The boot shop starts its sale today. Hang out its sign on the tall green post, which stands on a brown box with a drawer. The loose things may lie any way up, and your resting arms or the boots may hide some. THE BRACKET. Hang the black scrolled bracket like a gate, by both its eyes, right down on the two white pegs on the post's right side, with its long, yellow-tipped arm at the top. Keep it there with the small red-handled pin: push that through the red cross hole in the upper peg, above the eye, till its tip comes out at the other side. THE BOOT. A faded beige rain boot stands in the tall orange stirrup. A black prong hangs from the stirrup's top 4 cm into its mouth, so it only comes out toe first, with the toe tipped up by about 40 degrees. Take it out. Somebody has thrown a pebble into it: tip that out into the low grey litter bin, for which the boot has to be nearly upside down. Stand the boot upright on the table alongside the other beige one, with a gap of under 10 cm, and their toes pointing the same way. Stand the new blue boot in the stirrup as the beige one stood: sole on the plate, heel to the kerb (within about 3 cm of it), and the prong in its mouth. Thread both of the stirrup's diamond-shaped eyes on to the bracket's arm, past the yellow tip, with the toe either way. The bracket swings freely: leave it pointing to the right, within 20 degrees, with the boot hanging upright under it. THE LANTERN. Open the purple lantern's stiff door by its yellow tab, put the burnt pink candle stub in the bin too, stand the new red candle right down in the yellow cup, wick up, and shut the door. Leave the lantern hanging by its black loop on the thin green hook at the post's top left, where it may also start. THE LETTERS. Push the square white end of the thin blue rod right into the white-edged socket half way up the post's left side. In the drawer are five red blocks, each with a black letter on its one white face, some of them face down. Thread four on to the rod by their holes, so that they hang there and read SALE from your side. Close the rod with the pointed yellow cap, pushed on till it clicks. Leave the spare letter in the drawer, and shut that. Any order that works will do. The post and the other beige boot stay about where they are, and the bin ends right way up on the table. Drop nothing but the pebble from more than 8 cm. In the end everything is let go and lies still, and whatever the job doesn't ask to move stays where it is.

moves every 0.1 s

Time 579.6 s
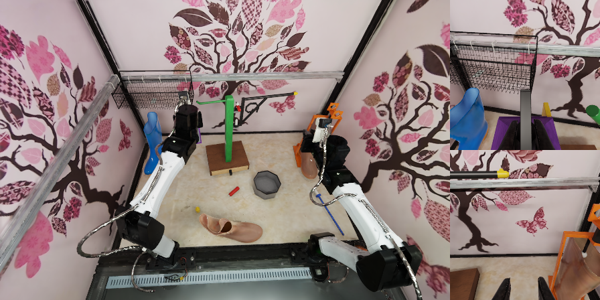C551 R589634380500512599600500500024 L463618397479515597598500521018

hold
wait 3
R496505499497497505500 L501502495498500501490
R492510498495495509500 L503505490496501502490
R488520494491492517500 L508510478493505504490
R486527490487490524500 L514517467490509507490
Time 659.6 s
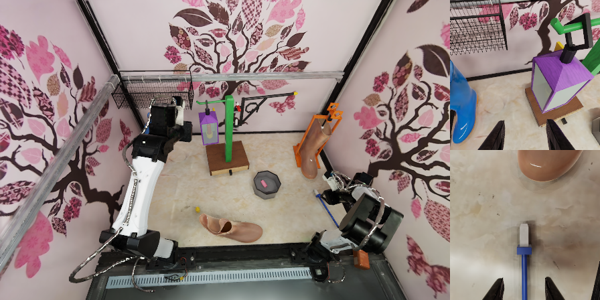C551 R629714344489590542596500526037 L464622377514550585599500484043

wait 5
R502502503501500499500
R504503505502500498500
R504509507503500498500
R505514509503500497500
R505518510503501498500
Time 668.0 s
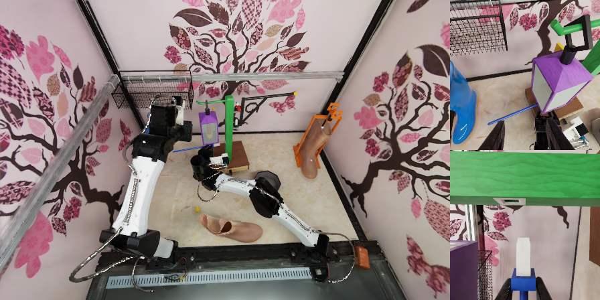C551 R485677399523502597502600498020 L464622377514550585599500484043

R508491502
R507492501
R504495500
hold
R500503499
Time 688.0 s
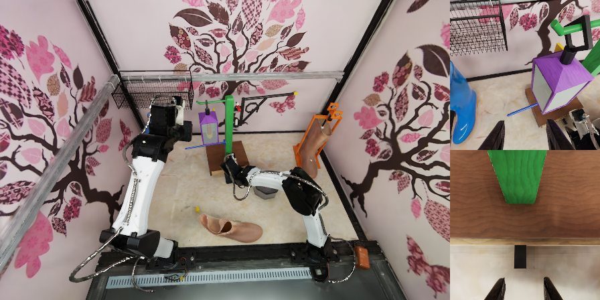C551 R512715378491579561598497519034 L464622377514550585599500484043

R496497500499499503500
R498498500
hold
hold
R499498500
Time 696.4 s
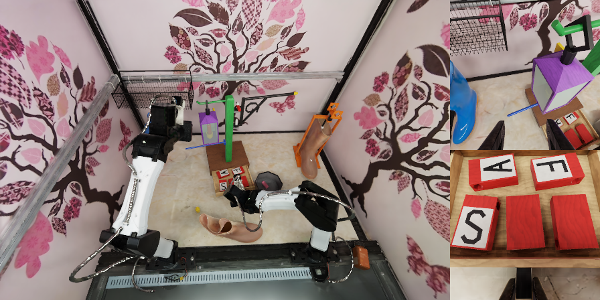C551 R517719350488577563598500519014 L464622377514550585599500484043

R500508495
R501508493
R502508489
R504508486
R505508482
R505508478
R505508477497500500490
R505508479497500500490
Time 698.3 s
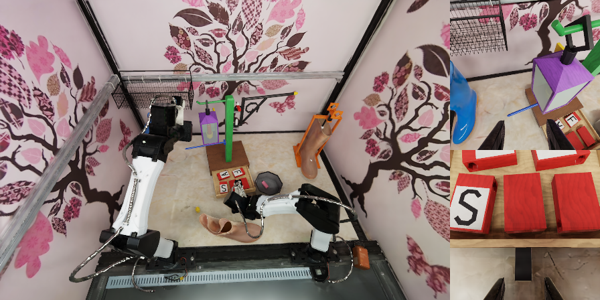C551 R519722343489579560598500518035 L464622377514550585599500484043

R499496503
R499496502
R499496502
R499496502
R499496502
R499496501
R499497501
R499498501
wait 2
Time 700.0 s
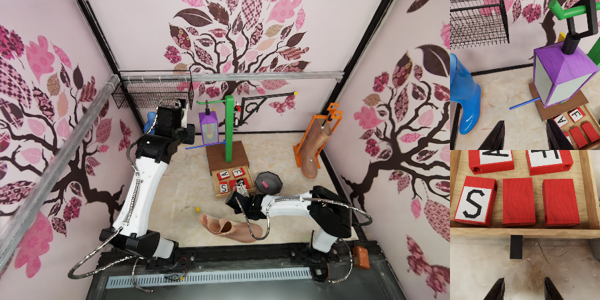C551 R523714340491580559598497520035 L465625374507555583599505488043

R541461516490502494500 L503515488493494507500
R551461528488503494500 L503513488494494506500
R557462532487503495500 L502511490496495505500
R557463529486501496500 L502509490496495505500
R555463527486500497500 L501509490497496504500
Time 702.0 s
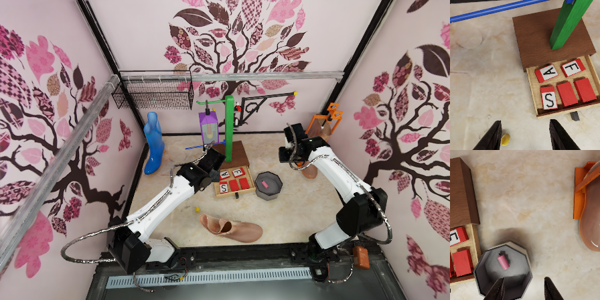C551 R574675375501588547600499498035 L485674354498578563600502501050

L528575499494486489500
L528573500494486491500
L523564500494488495500
L518557497494490499500
L510540495495493501500
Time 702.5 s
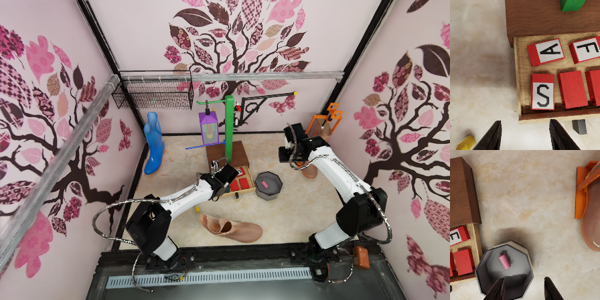C551 R574675375501588547600500499035 L494701353494584553599498513050

L505529494496496502500
L500517494498497502500
L497511495498498503500
L497508495498498503500
L496507495498499503500
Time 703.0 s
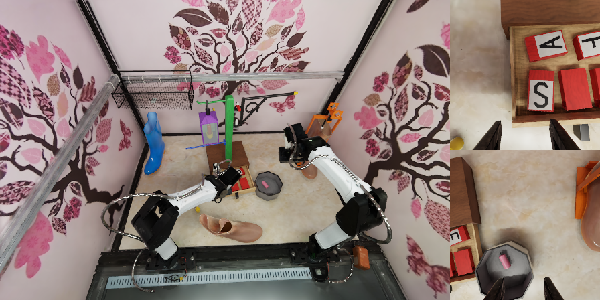C551 R574675375501588547600500499035 L495705352494585552599498516050

L496506495499499503500
L496506495499499503500
L496506496499499503500
L495505497499499503500
L495503498499499503500
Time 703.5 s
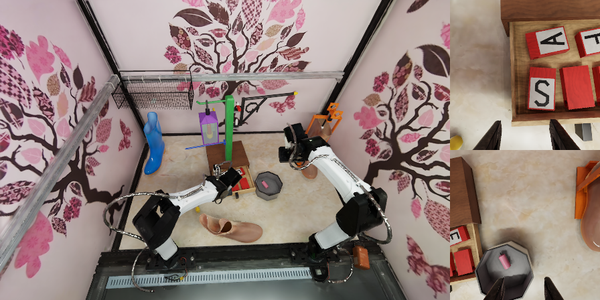C551 R574675375501588547600500499035 L495707352493586551599499516050

L496501498
L497501499
hold
hold
hold
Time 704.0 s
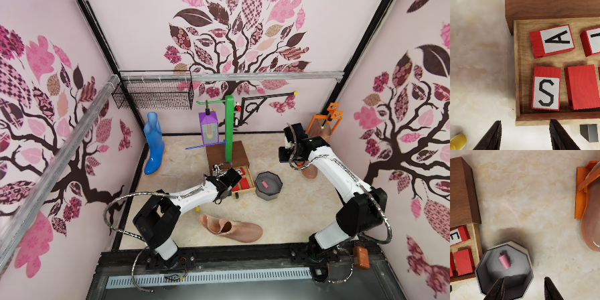C551 R574675375501588547600500499035 L494707351491586551599501517050

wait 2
R495503502 L496496500500502501500
R490506503501500501500 L492492501499504502500
R475516501501498501507 L481482503500505503500
R461524499501496502507 L472471505500507503500
R446539493500494502510 L459455510503507501500
R438549491499493502507 L452446511503509501500
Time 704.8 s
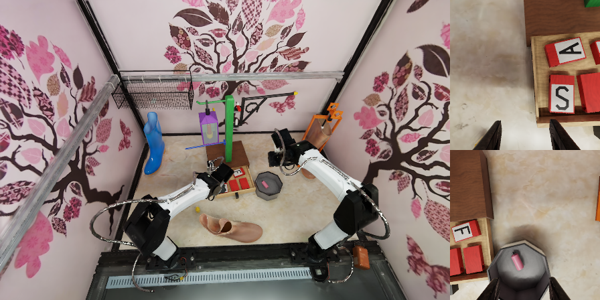C551 R560683373497589546600500507046 L484699354489585552599504514050

R434553489499493502509 L449442512505509500500
R433551488500492502506 L451441512506508499500
R440548488501493503500 L462447512507507498500
R446546487501494503500 L472453511508506497500
R461541490501496502500 L484467507506505497500
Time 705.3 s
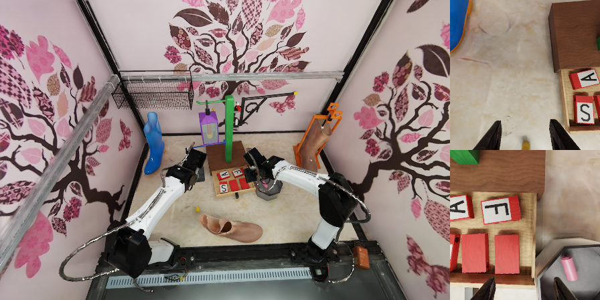C551 R535703366491591541597499523054 L464681358488580558599503515050

R471537492500498501500 L491475505505504497500
R485532499 L499481504505504497500
R493529504500501500500 L502484504505504497500
R500524504 L504484504505503496500
R503519501499501499500 L504485504505503496500
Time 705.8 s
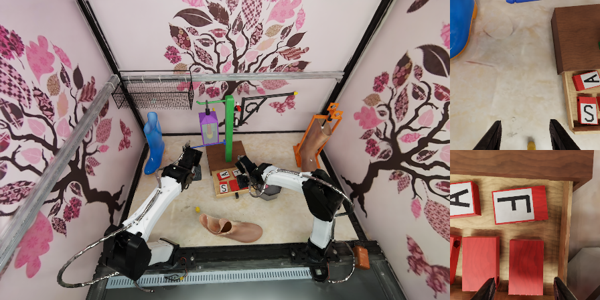C551 R529714365490591540597499526054 L462679359488580559599504514050

R504513499 L504485504505503496500
R504508499 L504485504505503496500
R505507499 L503486504504502497500
R505507498 L503489504504501498500
R505507498 L502495503
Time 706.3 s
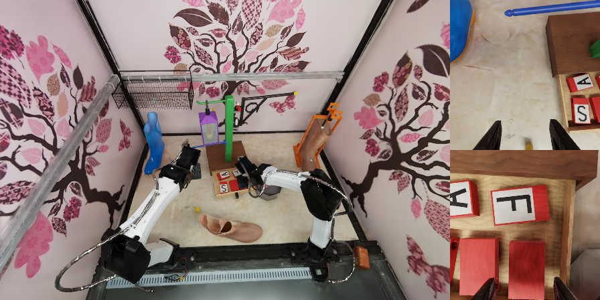C551 R529715365490591540597500526054 L463676359492578562599501512050

R505507498 L501499502
R505506498
R504505499
R502503499
hold
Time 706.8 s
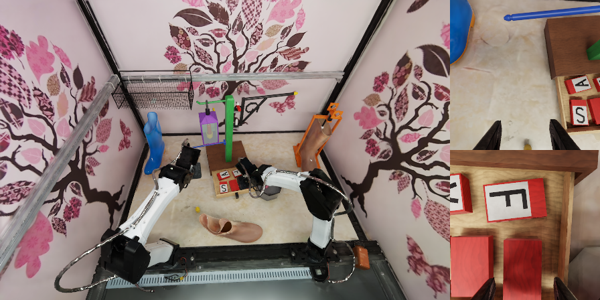C551 R530717365491591540597499525054 L463675360492577563599500512050

L500502499
L500502499
L500502499
L500502499
L500502499
L499502499
L499502499
L499502499
L499502499
L499502500
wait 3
R499501500
R498503500
R498503500
R498502500
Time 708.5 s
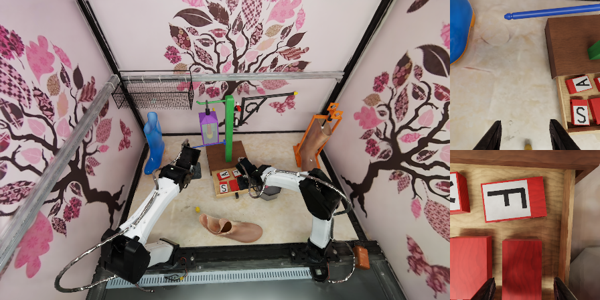C551 R530718365491591539597499525054 L463675360492578563599500512050

R498503501
R497505502501500502500
R498509502
R498510502
R498510501500500501500
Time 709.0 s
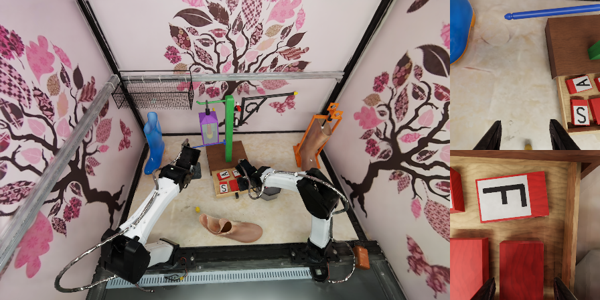C551 R530721365491591540597499525054 L463675360492578563599501512050

R498510501500500500500
R498506500
R499503500
hold
hold
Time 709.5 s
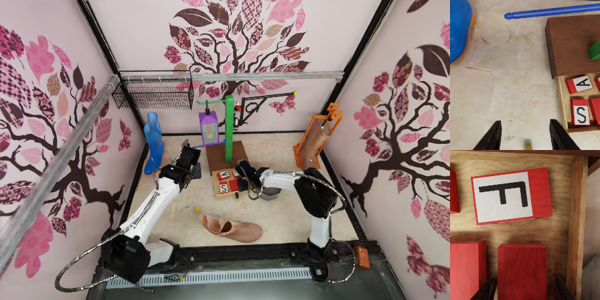C551 R530723365491591540597499524054 L463675360492578562599501512050

hold
hold
R500501499500500500460
R500501499499500500460
R500500500500500500460
R500500500500500500460
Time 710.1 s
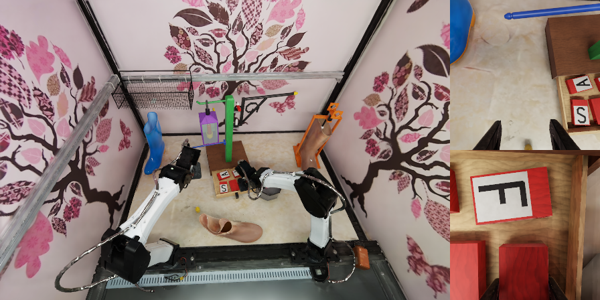C551 R530723365491591540597499524041 L463675360492578563599501512050

R500500500499500500460
R501498499
R502496497498500499490
R502491496
R502485496
R501479498
R500474499
R498472501501500501490
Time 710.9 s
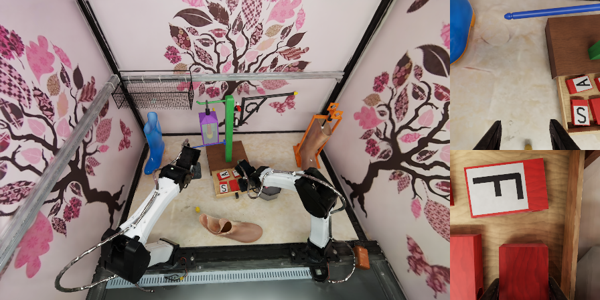C551 R531722364494593536597497524041 L463675360492578563599501512050

R494470504503500503490
R493471506504500504490
R494475506504500504490
R495477506504500504490
R495478506504500504490
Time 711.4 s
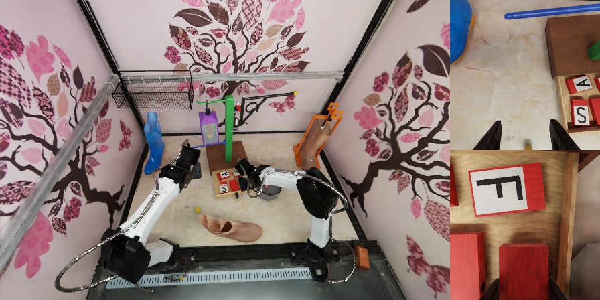C551 R531720364494593536597496524041 L463675360492578563599501512050

R494478506504500504490
R494478505504500504490
R494480505504500504490
R496488504503500503490
R498497502
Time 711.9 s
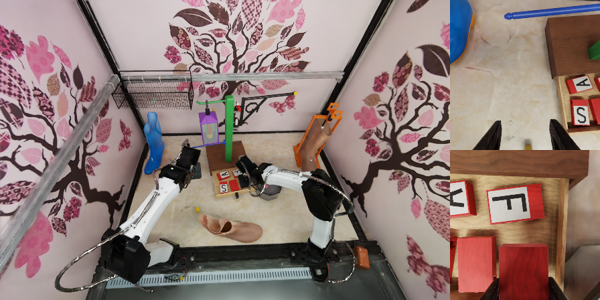C551 R530714365491591540597499524041 L463675360492578563599501512050

R500502500
R500503500
R500503500
R499503500
R499503500
R500503500
R500502500
R500503500
R500503499
R500503499
R501503499
R501503499
R501503499
R501503499
R501503499
R501503499
R498502496496501502490 L507497502502502494506
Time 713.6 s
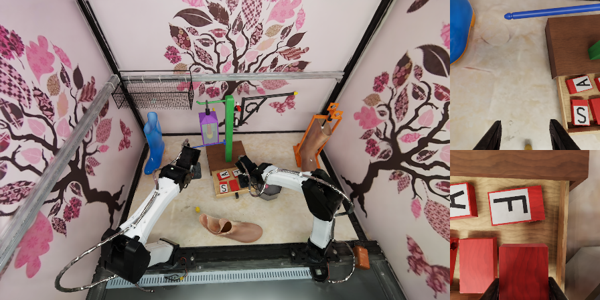C551 R529714365490591540597500524041 L463675360492578563599500512051

R496501494494503504490 L514495504505503489506
R490495492489506510490 L525490505510506479508
R485488491486509515490 L532484504514508471505
R477475491480514522490 L540474502518512462510
R473466488475518528490 L545467502521514456508
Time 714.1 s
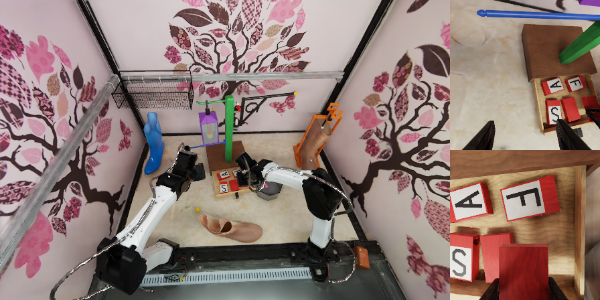C551 R524711364479593529598518513041 L470675360515570570597475504065

R472461483471520531490 L547464500521517453513
R473460477468520532490 L546461498520519452509
R474456473465519531490 L540456496520522452513
R473448474465519531490 L535451493520524453508
R471439478465519531490 L530449488519527455511
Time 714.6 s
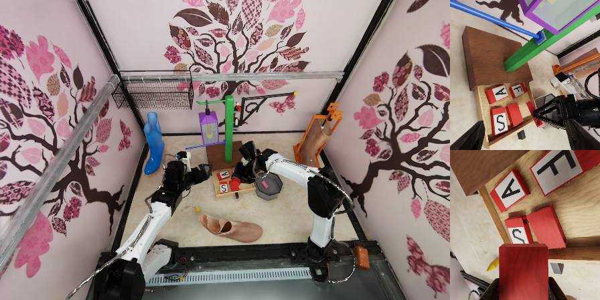C551 R515698359451587505584549476041 L481671359556537574569429484084

R471436479464518531490 L528447483519529457507
R472432480463516531490 L528454477517531463500
R474431481462514530490 L528464473514532469500
R477431482463512528490 L526475470511529478500
R478432483465509527490 L521481470510525484500
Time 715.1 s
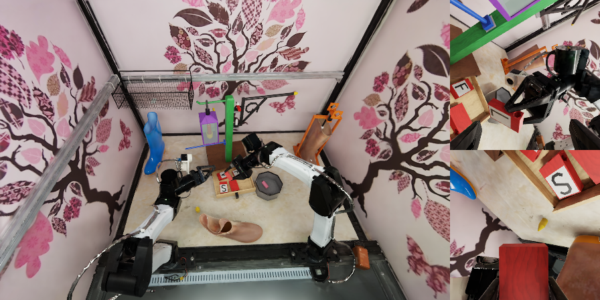C551 R505680355425565486557552436041 L489667354582503557528411464089

R482439487471506523490 L514487475508518490500
R485443490477504519490 L510494482505513494500
R490451495486502515490 L506494487504508497500
R494461497493501511490 L504493491504506499500
R498470497497499508490 L503493492503505499500
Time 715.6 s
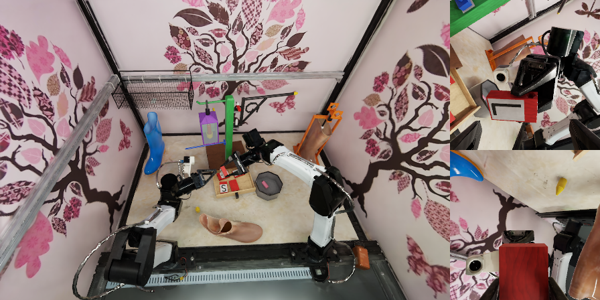C551 R500670353415548477545541421041 L492666350588496548518410460089

R500475498500499506490 L503493493503504500500
R501476498501499506490 L503494494503504500500
R501479498502499505490 L503494495503503500500
R501480497502498505490 L502494495503503500500
R501481498503498505490 L501495497502502500500
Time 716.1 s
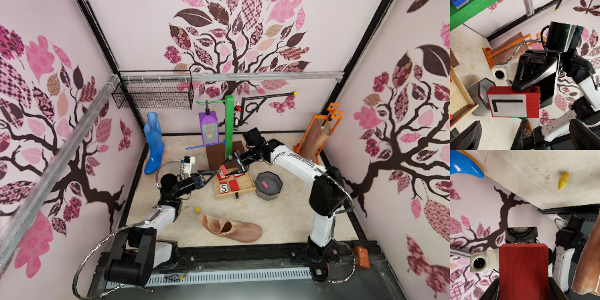C551 R500667354414546477544541420041 L492666349589496546517410459089

R501483497503499504490 L500496498
R501488497502499503490 L501496499
R500495498 L500497500
L500498501
R500505501 L499499502
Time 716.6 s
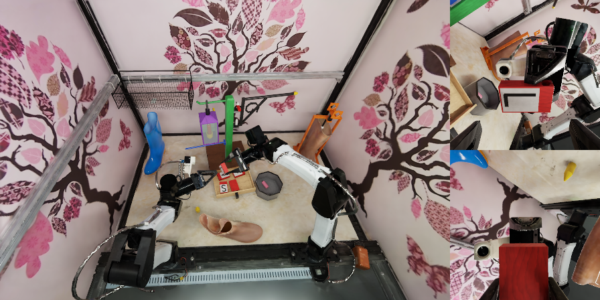C551 R500663353413543477543545421041 L492665348589495545516411458089

R500505502
R500505501
R500505501
R500505501
R500505501
R500505501
R500505501
R500505501
R500505501
R500504500
R500504500
R500504500
R500504500
R500503500
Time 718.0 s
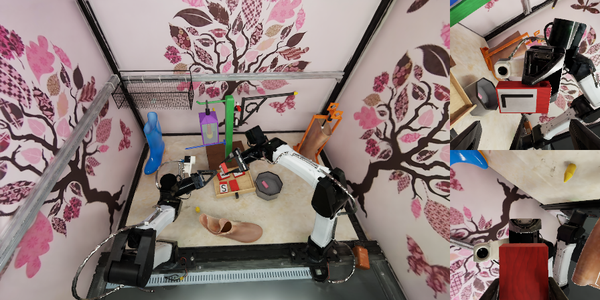C551 R500663353413543477543544421041 L492665348589495545516411457089

hold
hold
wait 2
R502506502505500497490
R505512503510499495490
R510523506518498490490
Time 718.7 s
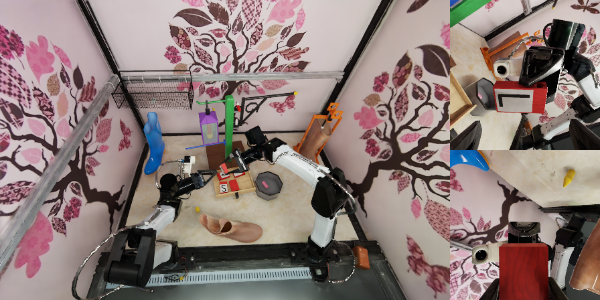C551 R501665354414546478544548424041 L492665348589495545516411458089

R515532507523497486490
R522540510530494480490
R527544511535492476490
R529544514539489473490
R531543515540487471490
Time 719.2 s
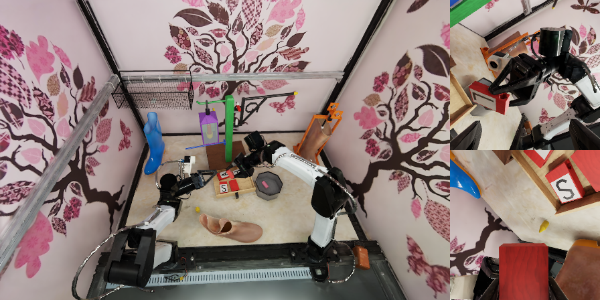C551 R509682358429570493562558448041 L492665348589495545516411458089

R531538516539484470490
R530534517539482470490
R530531518538482469490
R531529520537482468490
R529524523537481468490
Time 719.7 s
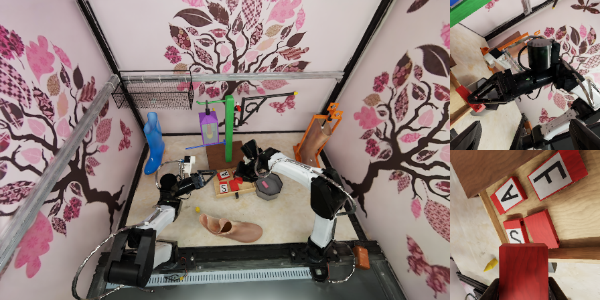C551 R519699361458590512589543487041 L492665348589495545516411458089

R527519527537481469490
R524518525534482470490
R523518523531483470490
R517515518525486476490
R512513515520489481490
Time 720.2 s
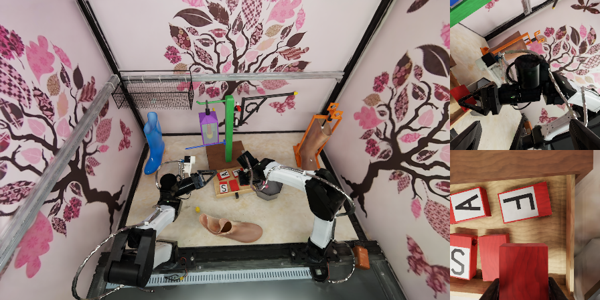C551 R528711365484593534598510519041 L492665348589495545516411458089

R507517511514494488490
R502522508509498493490
R500522505506500496490
R500519504504501498490
R499511504504501499490
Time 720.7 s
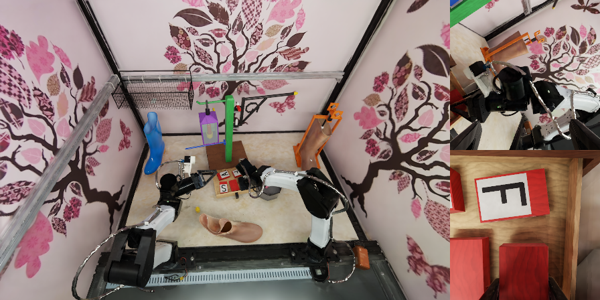C551 R530721365490592538597501524041 L492665348589495545516411458089

R499507504504501499490
R500503504503501499490
R501502503503501498490
R501501502502501498490
R501501502502501498490
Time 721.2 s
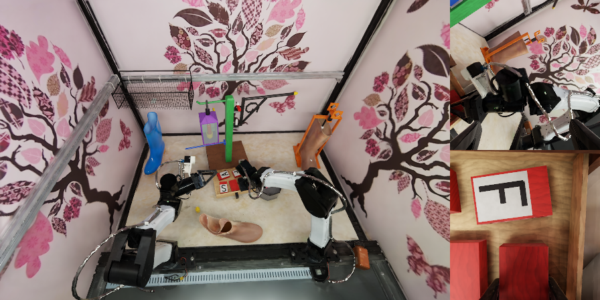C551 R529723365489592538597502524041 L492665348589495545516411458089

R501501501502501498514
R501501501502501498514
R501501501502501498513
R502501501502501498500
R502500501
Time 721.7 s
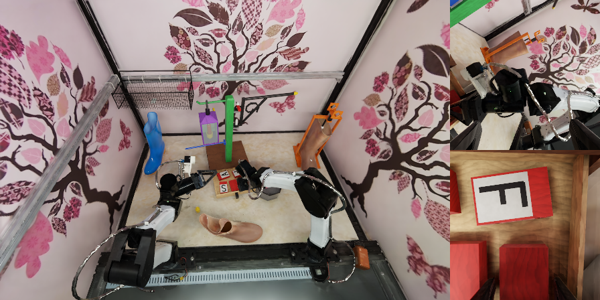C551 R529723365490591539597501524054 L492665348589495545516411458089

hold
hold
hold
hold
hold
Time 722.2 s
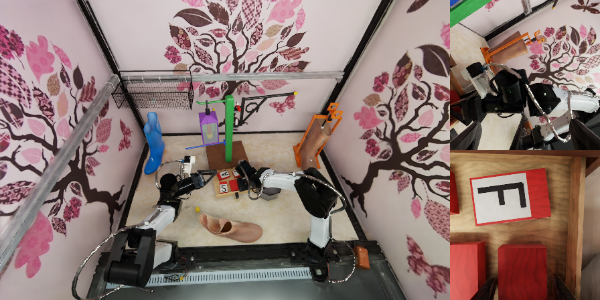C551 R530723366491591540597499523054 L492665348589495545516411458089

R502498497499501499500 L497504504502496503500
R504496494498501498500 L493508509503491507500
R507488489498501498500 L484510513508484514500
R508479485497502498500 L476509516512477520500
R495469485499501499500 L468504517517472527500
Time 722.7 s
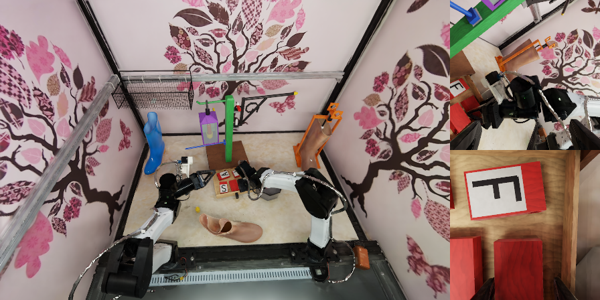C551 R531722363494592539597497522054 L488666351582502557533417455089

R480461486 L463504518518469532500
R459467492502498503500 L458502518518468536500
R447476499503497505500 L456502516516468538500
R462495504502498504500 L454500513514468539500
R479511506 L453498509512469540500
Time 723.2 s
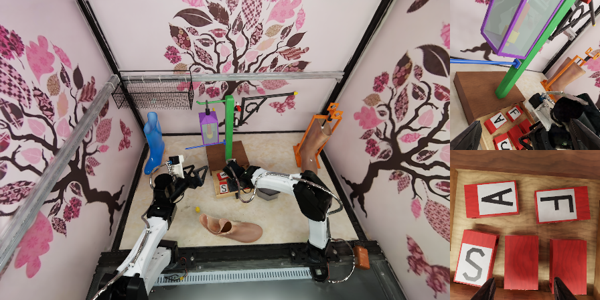C551 R516715361490591541596498528054 L474662356553511584576450459089

R494512505 L453494506511470540500
R496505508500501502500 L455490503510472541500
R496497508501501503500 L462487500508476536500
R496495507501501503500 L467486499507479531500
R496495506 L479488498505486521500
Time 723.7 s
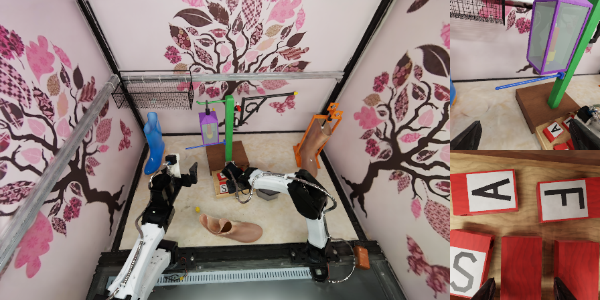C551 R516718361491591540596497527054 L460657357520515597598490481089

R496495506 L488490498504491513500
R496494506 L494493498503496508500
R496494506 L497493498502498505500
R496494505 L499494498502499503500
R496496503 L500493498
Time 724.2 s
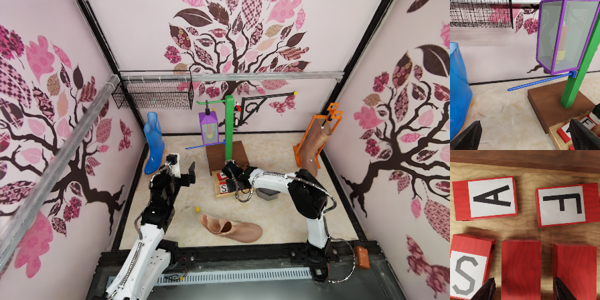C551 R516718362491591541596498527054 L458656357514516598599499486089

R497498501 L500494498
R498499500 L500494498
L501494498
L501496499
L501498499
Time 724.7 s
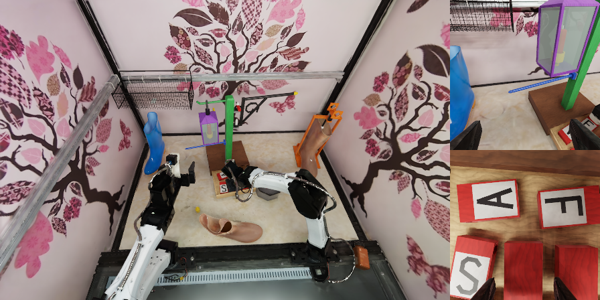C551 R515717362490591540596499527054 L458655357513514598599500486089

hold
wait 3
R499503500
R498507501501501501500
R498510501
R499513500
